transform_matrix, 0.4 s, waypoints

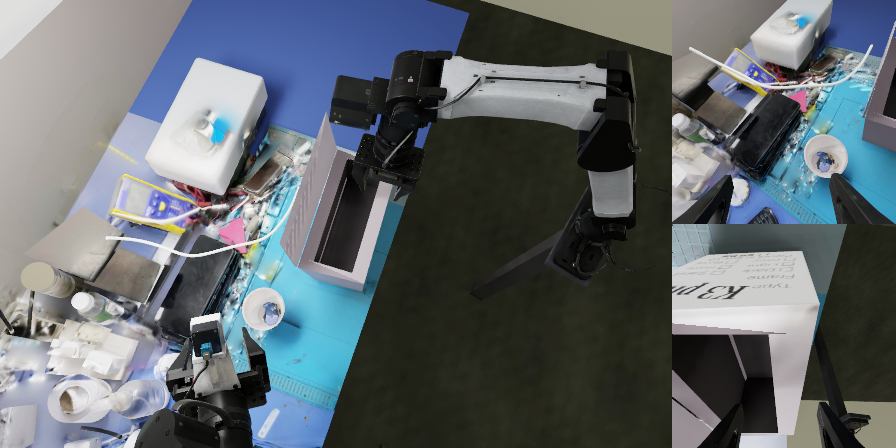R 366 -105 128, -7 28 -96, -96 -29 -1, 55. L 416 242 223, 66 -49 -57, -67 -72 -16, 72. Camera 265 181 867, 17 -25 -95, -83 -56 0
right matrix: 0.282 -0.957 -0.072 0.366 -0.915 -0.291 0.281 -0.105 -0.290 -0.014 -0.957 0.128; gripper: 0.055
left matrix: 0.337 -0.673 0.658 0.416 -0.490 -0.723 -0.488 0.242 0.804 -0.158 -0.573 0.223; gripper: 0.072

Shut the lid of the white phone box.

right matrix: 0.323 -0.946 -0.021 0.347 -0.910 -0.316 0.268 -0.124 -0.261 -0.068 -0.963 0.191
left matrix: 0.236 -0.820 0.522 0.448 -0.512 -0.561 -0.651 0.194 0.826 -0.113 -0.552 0.241; gripper: 0.061
